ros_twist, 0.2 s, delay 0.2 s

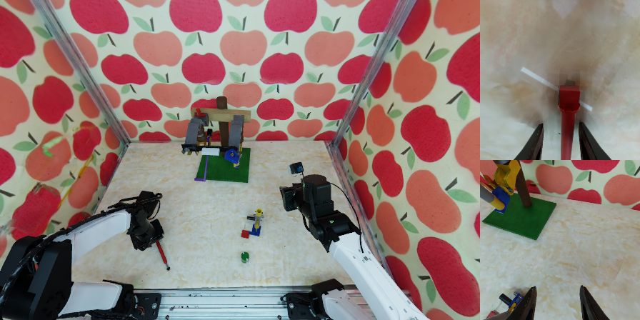R 315 -223 203, 80 20 -56, 25 -97 1, 45. L 199 272 14, 0 1 -100, 57 -82 -1, 37. Camera -59 -56 798, 65 0 -76, 0 -100 0

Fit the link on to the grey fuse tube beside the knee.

right_twist: {linear: {x: 0.000, y: 0.000, z: 0.000}, angular: {x: 0.00, y: 0.00, z: 0.00}}
right_gripper: {position: 0.046}
left_twist: {linear: {x: 0.003, y: 0.000, z: 0.000}, angular: {x: 0.00, y: -0.01, z: 0.00}}
left_gripper: {position: 0.000}
